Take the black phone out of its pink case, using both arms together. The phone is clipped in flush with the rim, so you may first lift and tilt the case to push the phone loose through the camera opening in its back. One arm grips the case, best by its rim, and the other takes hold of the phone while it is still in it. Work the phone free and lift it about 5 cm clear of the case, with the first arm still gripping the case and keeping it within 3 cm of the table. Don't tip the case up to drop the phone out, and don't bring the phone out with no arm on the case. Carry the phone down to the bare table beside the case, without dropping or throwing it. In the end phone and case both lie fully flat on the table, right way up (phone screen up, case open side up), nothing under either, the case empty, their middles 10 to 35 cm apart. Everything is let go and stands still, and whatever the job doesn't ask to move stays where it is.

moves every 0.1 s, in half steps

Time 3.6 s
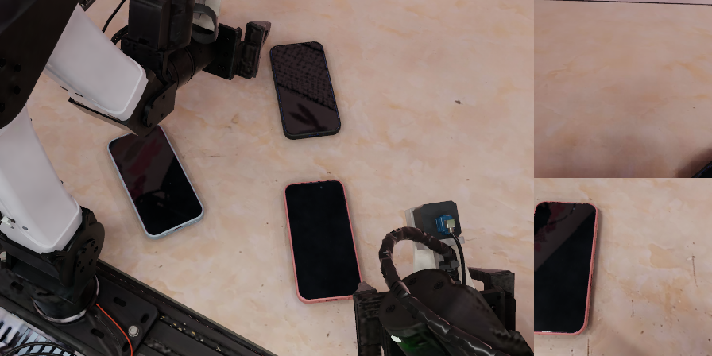C560 R531651311491565575598493518093 L487654403541543581589499455093

R493480506
R495482507
R496484505
R496484505
R496484505
R496484505
R496484505
R496484505
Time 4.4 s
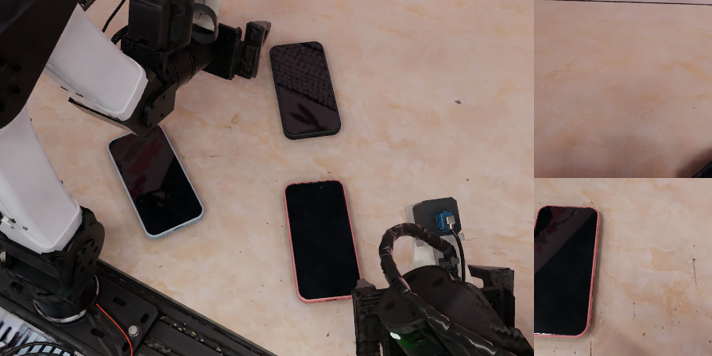C560 R530649311491565576598494517093 L487654403541543581589499455093

R497488503
R499494502
hold
R502496501
R502496501
hold
R501496503
R501496503
R501496503
R501496503
R501496503
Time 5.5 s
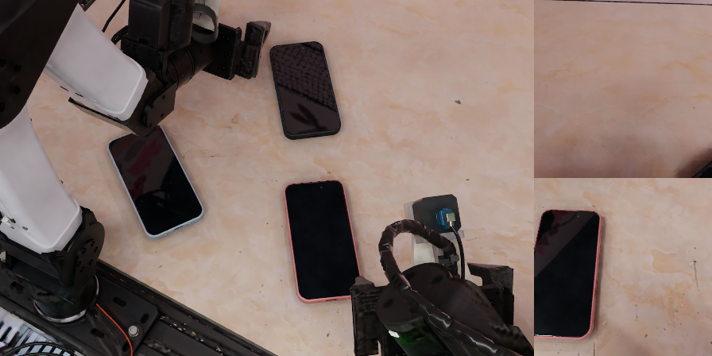C560 R530649311491564576598495517093 L487654403541543581589499455093

R501496503
hold
hold
hold
